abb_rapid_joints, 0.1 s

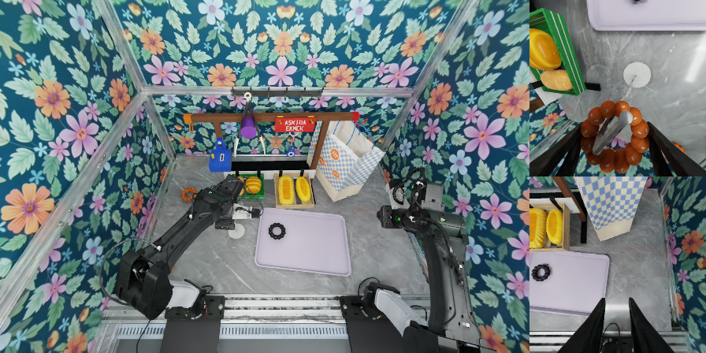R joints -13 55 69 -69 -9 -10, 232 -334 256, 56 1 -83, 0 -100 -1, 33. L joints -27 77 67 -58 -10 67, 282 202 163, 37 3 -93, -93 5 -37, 75. Camera -127 72 901, 63 -1 -78, 0 -100 1
T_ROB_R: MoveAbsJ [-13.4,55.4,69.1,-69.1,-8.8,-10.2], vmax, fine, tool0;
T_ROB_R: g_MoveTo 33.0;
T_ROB_L: MoveAbsJ [-26.7,77.4,66.6,-58.1,-9.5,67.2], vmax, fine, tool0;
T_ROB_L: g_MoveTo 75.4;

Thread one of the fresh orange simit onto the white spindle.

T_ROB_R: g_MoveTo 32.5;
T_ROB_L: MoveAbsJ [-24.2,79.1,68.7,-57.6,-2.5,68.9], vmax, fine, tool0;
T_ROB_L: g_MoveTo 70.9;
